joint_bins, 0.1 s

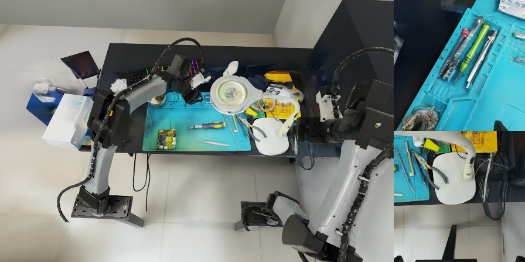R joints -22 63 91 -92 -9 -19, 190 -358 298, 46 -1 -89, -2 -100 0, 93. L joints -31 129 106 -32 17 23, 468 -22 82, 32 -53 -78, -86 -51 0, 59. Camera -118 -35 849, 47 1 -88, 4 -100 1

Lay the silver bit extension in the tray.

128 128 128 128 128 128 255 128 128 129 127 128 128 164
